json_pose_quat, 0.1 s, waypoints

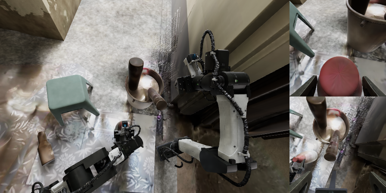R 272 -347 644, 46 -1 -89, 0 -100 1, 94. L 218 -48 288, 82 -15 -55, -21 -98 -4, 73. Camera 82 -6 1149, 31 -25 -91, -31 -94 15
{"right": {"position": [0.272, -0.347, 0.644], "rotation": [0.003, 0.971, -0.001, 0.239], "gripper": 0.094}, "left": {"position": [0.218, -0.048, 0.288], "rotation": [0.032, 0.875, -0.104, 0.471], "gripper": 0.073}}

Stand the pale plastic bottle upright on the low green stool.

{"right": {"position": [0.271, -0.347, 0.645]}, "left": {"position": [0.223, -0.053, 0.317], "rotation": [0.050, 0.860, -0.080, 0.501], "gripper": 0.032}}
